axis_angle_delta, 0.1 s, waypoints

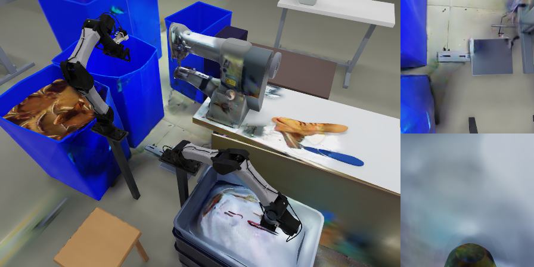R -57 -724 -77, 29 -4 -96, -96 2 -29, 28. L 271 267 306, 47 -3 -88, -2 -100 2, 92. Camera -596 -645 1021, 59 30 -75, 45 -89 0

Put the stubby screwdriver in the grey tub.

right position: 0.0 0.0 0.0; rotation: 0.50 0.83 -0.24 0.6; gripper: 2.4
left position: 0.0 0.0 0.0; gripper: 9.2
